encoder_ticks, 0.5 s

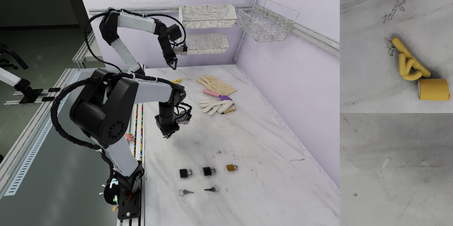R joints 52 88 54 -57 1 29, 152 -113 60, -1 -2 -100, 38 -92 1, 22. L joints 18 65 49 -54 4 9, 235 367 122, 32 5 -95, 14 -99 -1, 65. Camera 126 -501 615, 7 68 -73, 99 -10 0
2636,3044,2661,1400,2054,2383,22,2254,2786,2603,1433,2092,2152,65

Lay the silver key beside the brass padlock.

2278,3113,2750,1385,2053,2128,20,2254,2786,2603,1433,2092,2152,64
